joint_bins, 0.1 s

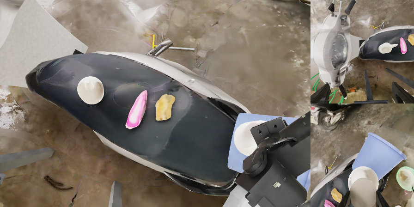R joints -18 107 113 -59 16 15, 436 -422 1276, 46 -44 -77, -64 -77 6, 38. L joints 12 77 99 -84 6 12, 275 271 1321, 48 -1 -87, -3 -100 -1, 93. Camera 280 -104 1853, 16 -6 -99, 44 -89 13

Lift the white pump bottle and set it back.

133 126 126 127 131 132 0 128 128 128 128 128 128 255
